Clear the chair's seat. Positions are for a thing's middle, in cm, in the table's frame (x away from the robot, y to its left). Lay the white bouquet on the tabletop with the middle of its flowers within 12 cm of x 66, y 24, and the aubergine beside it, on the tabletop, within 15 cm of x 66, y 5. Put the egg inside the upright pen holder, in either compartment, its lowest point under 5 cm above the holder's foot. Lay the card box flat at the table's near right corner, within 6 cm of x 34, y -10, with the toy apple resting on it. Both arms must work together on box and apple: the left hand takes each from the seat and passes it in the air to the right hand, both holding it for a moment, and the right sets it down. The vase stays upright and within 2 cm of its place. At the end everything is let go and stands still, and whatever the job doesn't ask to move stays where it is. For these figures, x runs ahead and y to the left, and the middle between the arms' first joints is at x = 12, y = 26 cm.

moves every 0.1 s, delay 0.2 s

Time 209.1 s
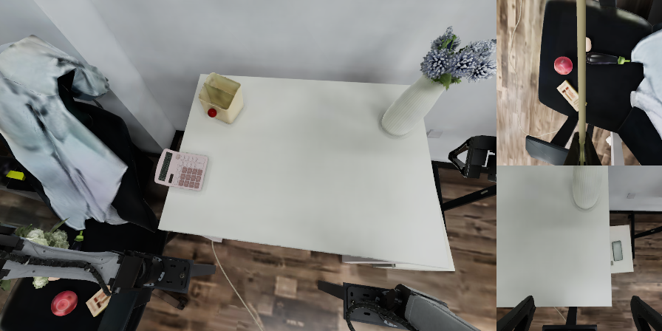C567 R594601295507588547599501485093 L319655262479595475507527596005

L568467517488547485500
L567474517489548484500
L566482517489548484500
L565488517490548483500
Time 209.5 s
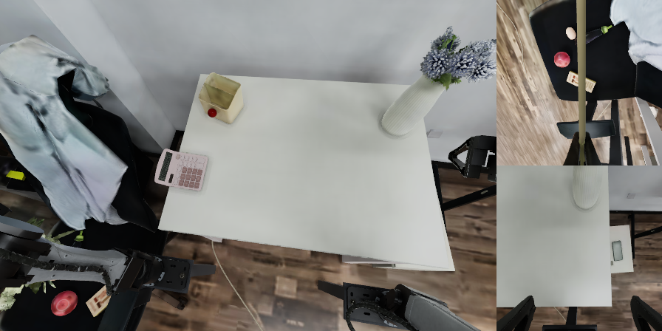C567 R594601295507588547599501485093 L339641271479595477553531579005

L565493518491549483500
L564496518492549483500
L562499517492550485500
L562501516492550485500
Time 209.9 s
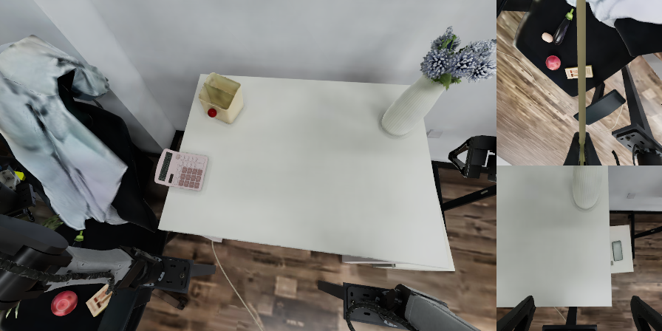C567 R594601295507588547599501485093 L358638280481596480588526540005

L560503516492550487500
L558504516492549488500
L558504517493549490500
L557503517493548491500
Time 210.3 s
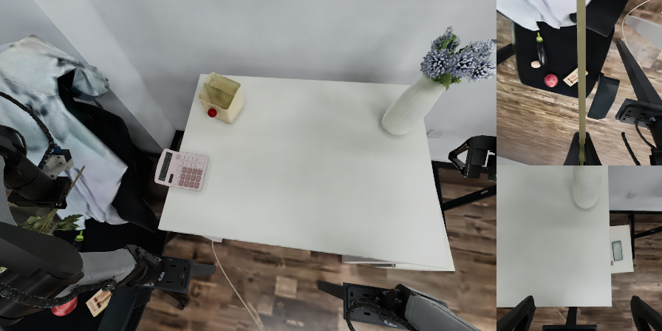C567 R594601295507588547599501485093 L379638289482597483597514480005

L557502518494548494500
L557502518494547497500
L560501519496545500500
L560499520498543502500
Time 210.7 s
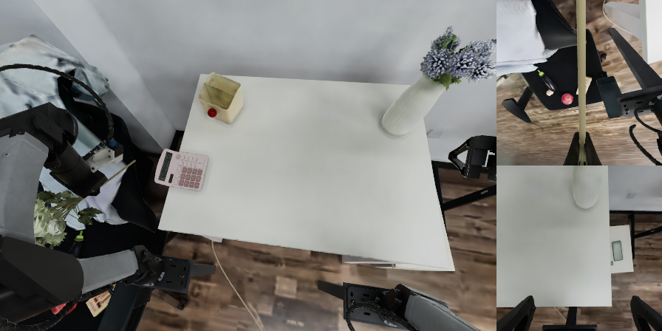C567 R594601295507588547599501485093 L399639298479597489573508432005

L562497519500541503500
L562496520503539504500
L566494522505537504500
L570493524507535503500
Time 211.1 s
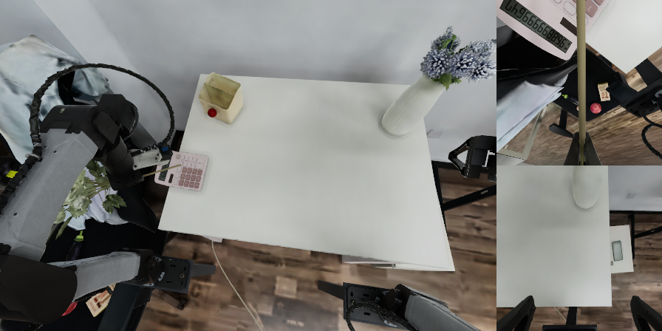C567 R594601295507588547599501485093 L419639303475597498537508407005

L574493521508532501500
L576494518508530500500
L578494513507529498500
L581495511506528497500
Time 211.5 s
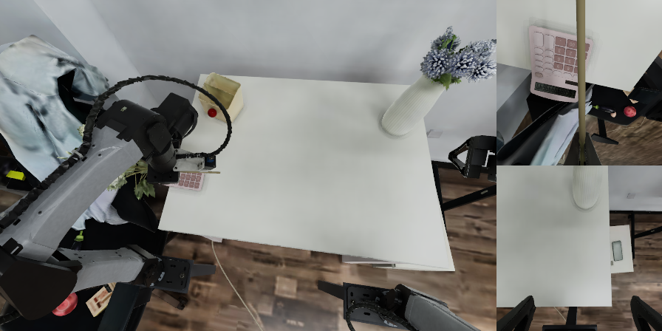C567 R594601295507588547599501485093 L448637308478596516492514401005

L582498508503527495500
L584500507501527494500
L585506508498527492500
L586510509495528491500
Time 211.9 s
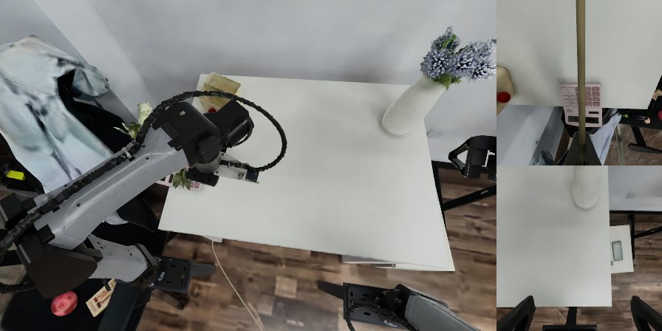C567 R594601295507588547599501485093 L475636309488597523463517409005

L585517514492529490500
L583523519490529489500
L576531528489530487500
L570537533488530485500
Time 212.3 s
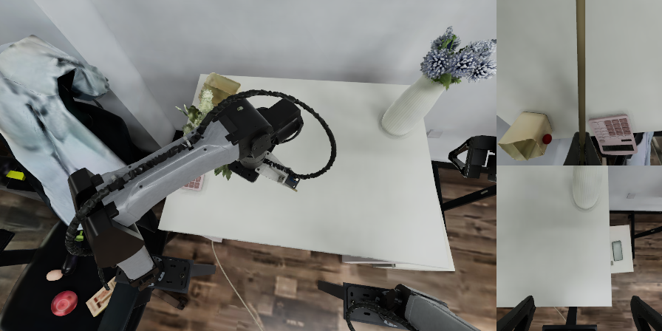C567 R594601295507588547599501485093 L498640313500598518443515419005

L557542537489529484500
L546543542490526483500
L532543534493522485500
L526542526495518486500
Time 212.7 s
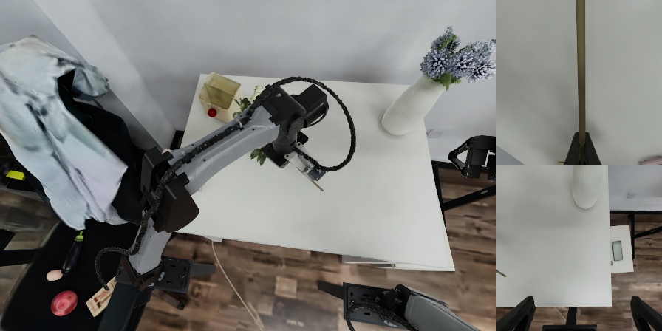C567 R594601295507588547599501485093 L517654324515599505425514435005

L517539512497513490500
L514538505498509492500
L510534501498505494500
L508530502499503496500
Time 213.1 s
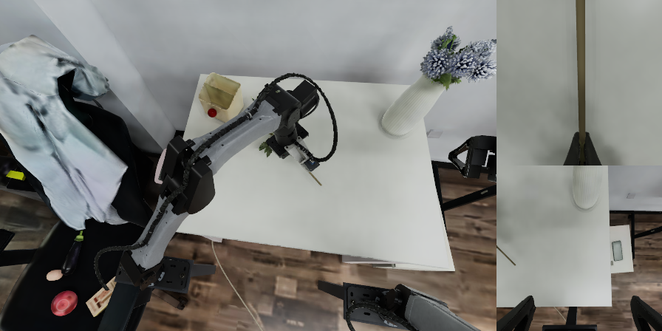C567 R594601295507588547599501485093 L521668330523597498419518445005

L508520503500501496500
L506514503499501496500
L504511501499501497500
L504509500
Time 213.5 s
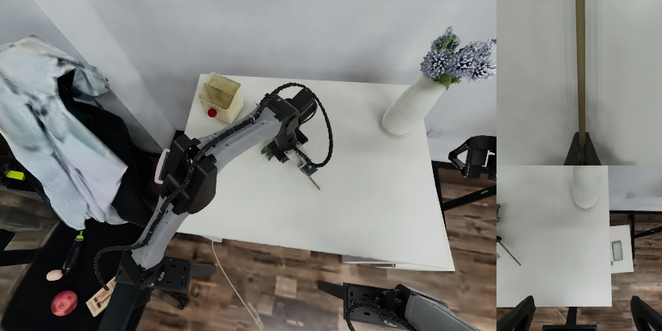C567 R594601295507588547599501485093 L522672331525597498418520446005

L502509500
L502507500
L501506500
L501506500
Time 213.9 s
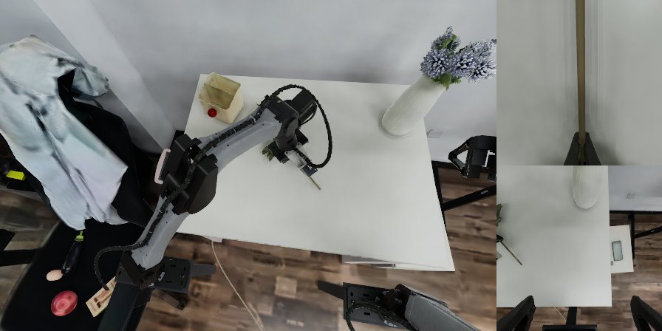C567 R594601295507588547599501485093 L523672331527596498418522447005

L500506499
L499504499
L499502499
hold
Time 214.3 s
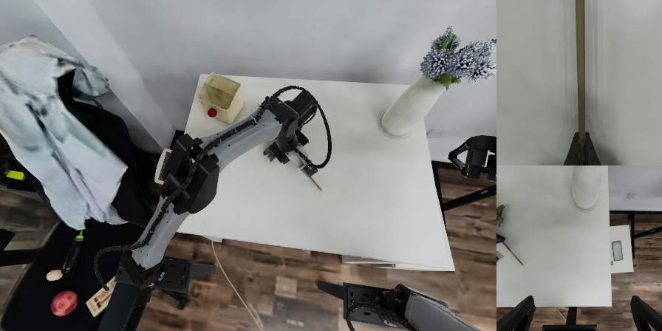C567 R594601295507588547599501485093 L524674330528596497418522447005

hold
L499500500499499501531
L499500500499499501531
L499500500499500501517
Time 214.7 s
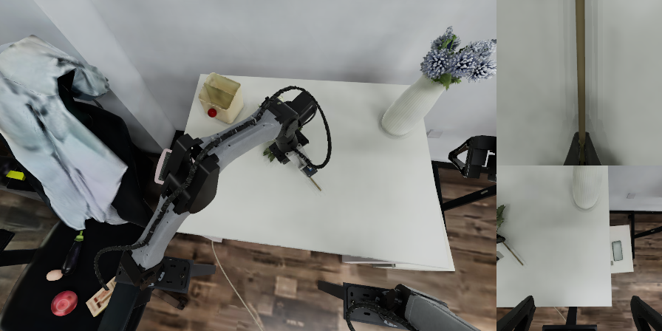C567 R594601295507588547599501485093 L524674330528596497418522447018

L500498500
L501495501
L502495501
L499489501
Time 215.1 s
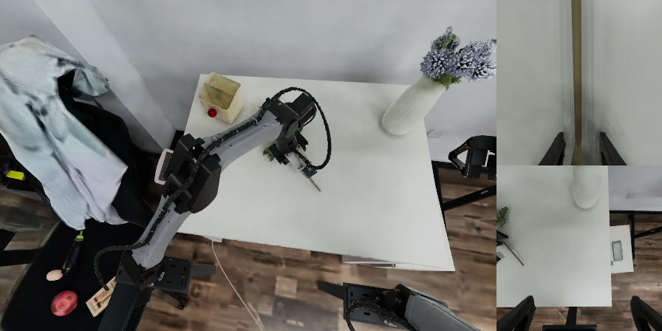C567 R594601295507588547599501485093 L523675330526596496418520447035

L496484501
L492473500
L489463500
L483462488497499501500
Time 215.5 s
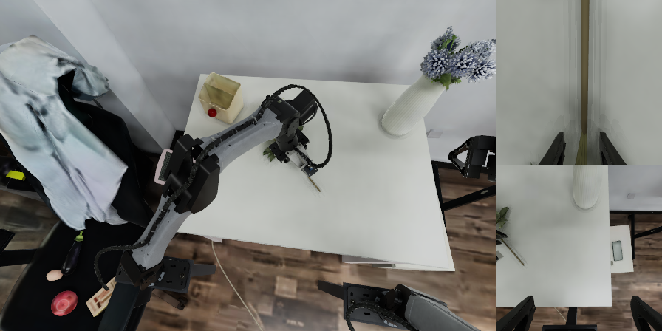C567 R594601295507588547599501485093 L523672330527596496418520447035

L480461476495499502500
L471464454490499504500
L464470438485497506500
L452476431482494508500
